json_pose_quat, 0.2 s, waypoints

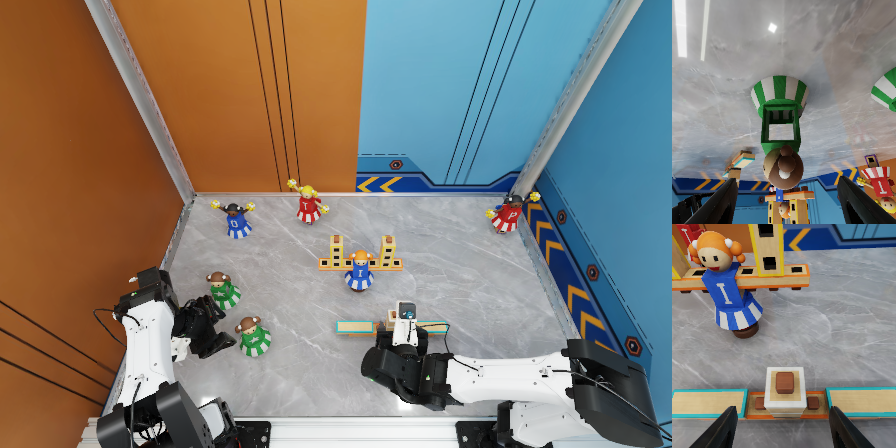R 218 -82 102, 88 0 -47, -1 -100 -3, 67. L 202 315 122, 26 -43 -87, 87 50 2, 71. Camera -122 63 883, 64 0 -77, 0 -100 0
{"right": {"position": [0.218, -0.082, 0.102], "rotation": [0.010, -0.859, 0.013, -0.513], "gripper": 0.067}, "left": {"position": [0.202, 0.315, 0.122], "rotation": [0.229, 0.485, 0.835, -0.122], "gripper": 0.071}}

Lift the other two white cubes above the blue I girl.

{"right": {"position": [0.231, -0.073, 0.089], "rotation": [0.023, -0.864, -0.002, -0.504], "gripper": 0.068}, "left": {"position": [0.201, 0.314, 0.122], "rotation": [0.229, 0.484, 0.835, -0.124], "gripper": 0.072}}
